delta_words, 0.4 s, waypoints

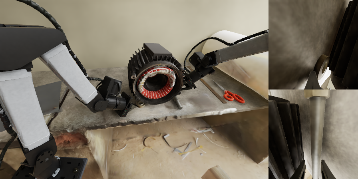R 224 393 539, -78 62 -7, 62 78 5, 30. L -11 419 431, 64 61 47, 48 -79 38, 0. Camera 417, -2 59 81, 100 3 0

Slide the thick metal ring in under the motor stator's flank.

R right 23 down 3 tipnear 1 tipleft 2 close 1 L right 5 down 1 away 5 tipaway 0
